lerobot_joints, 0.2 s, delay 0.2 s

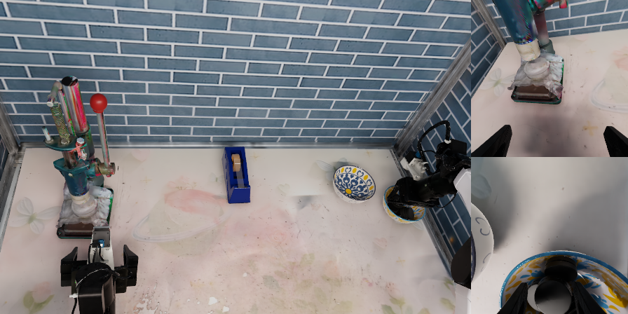R joints -21 144 132 -64 -16 -15, 519 -460 47, 30 17 -94, -6 -98 -20, 48. L joints -1 87 22 42 -6 5, 385 319 88, 91 10 -40, 5 -99 -13, 96. Camera 3 194 888, 61 -19 -77, -12 -98 14
{"right_j1.pos": -20.6, "right_j2.pos": 144.5, "right_j3.pos": 131.7, "right_j4.pos": -64.2, "right_j5.pos": -15.8, "right_j6.pos": -14.6, "right_grip.pos": 51, "left_j1.pos": -0.8, "left_j2.pos": 87.1, "left_j3.pos": 21.9, "left_j4.pos": 41.5, "left_j5.pos": -6.4, "left_j6.pos": 5.2, "left_grip.pos": 100}

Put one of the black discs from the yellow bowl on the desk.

{"right_j1.pos": -20.7, "right_j2.pos": 143.8, "right_j3.pos": 130.2, "right_j4.pos": -63.0, "right_j5.pos": -16.0, "right_j6.pos": -14.6, "right_grip.pos": 21, "left_j1.pos": -0.8, "left_j2.pos": 87.1, "left_j3.pos": 21.9, "left_j4.pos": 41.5, "left_j5.pos": -6.4, "left_j6.pos": 5.2, "left_grip.pos": 100}
